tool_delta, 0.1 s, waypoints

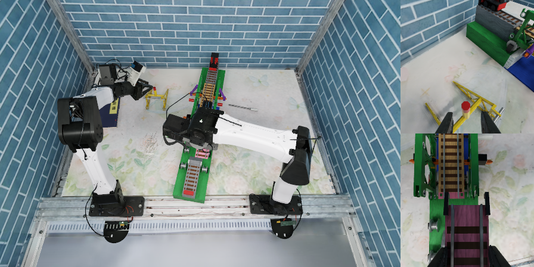R 32 674 364, 12 87 48, 98 -3 -18, 43. L -217 750 669, 69 45 57, 66 -6 -75, 30. Camera 890, 2 87 49, 100 -2 0

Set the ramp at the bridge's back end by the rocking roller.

R485479501499506505457 L500501500499500500501
